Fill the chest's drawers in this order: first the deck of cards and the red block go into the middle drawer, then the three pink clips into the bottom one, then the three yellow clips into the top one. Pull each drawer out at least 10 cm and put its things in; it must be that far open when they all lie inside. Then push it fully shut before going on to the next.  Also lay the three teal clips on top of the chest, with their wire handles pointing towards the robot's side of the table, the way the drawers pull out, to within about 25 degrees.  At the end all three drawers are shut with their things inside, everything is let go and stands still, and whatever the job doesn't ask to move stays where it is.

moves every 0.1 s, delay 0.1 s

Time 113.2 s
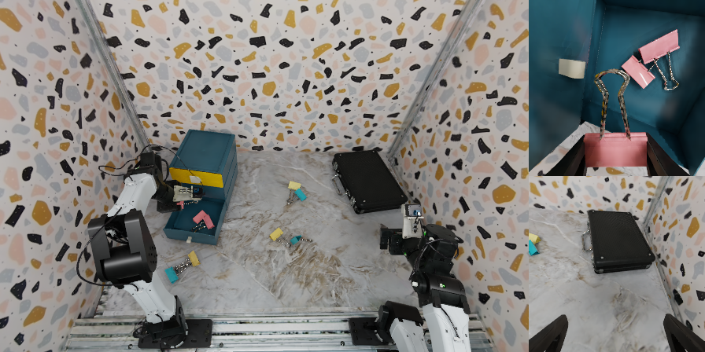C548 R605671351513547587598484493089 L430695385516593534510532406049

L507501501503501497490
L507499502503501497490
L506497503503501497490
L506494504503501497490
L506494503503501497490
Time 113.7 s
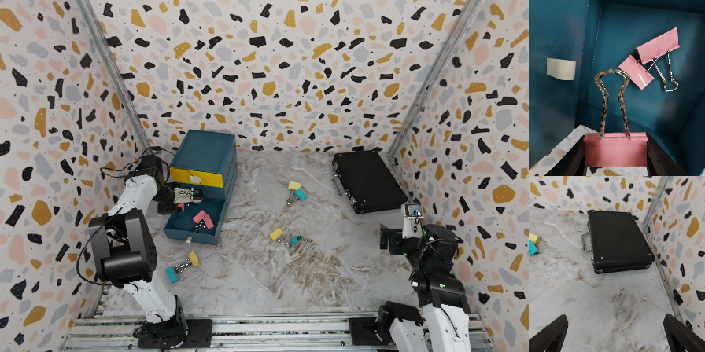C548 R605671351513547587598484493089 L431697384517593533510532406049

L506493503503501497490
L506493503503501497490
L506493503503501497490
L506493503503501497490
L506493503503501497490
L506493503503501497490
L505493503503501497490
L504493503503501498490
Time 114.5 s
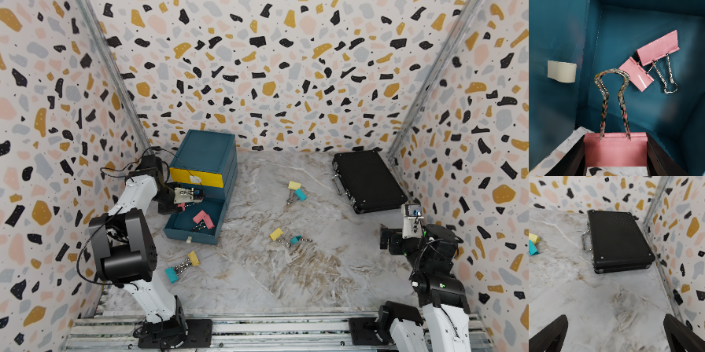C548 R605671351513547587598484493089 L431697384519592533510532406049

L503494502503501499490
L502494502
L501495502
L501495501
L501495501
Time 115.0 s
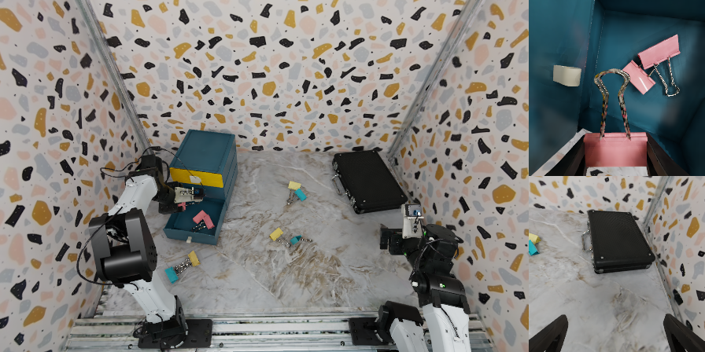C548 R605671351513547587598484493089 L432697385520592535510533406049

L501495500
L501495500
L501495500
L501495500
L501495500
L501495500
L501495500
L500496500
L500496500
L500498500
hold
L499504505503500501490
L498511509505500501490
L498522507504501501490
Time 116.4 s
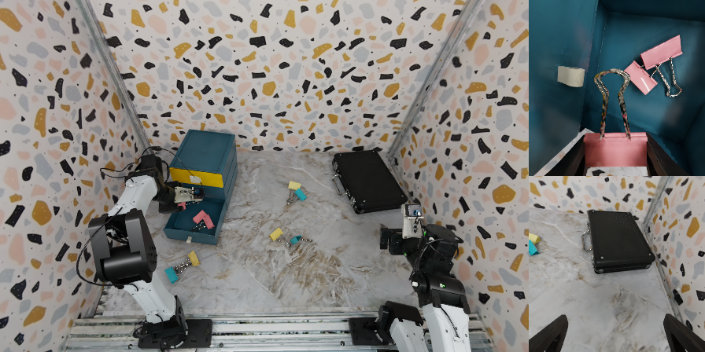C548 R605671351513547587598484493089 L432698385520591536510535407049

L499529505
L499531503501501501490
L498531502
L498526503499500500490
L498523501
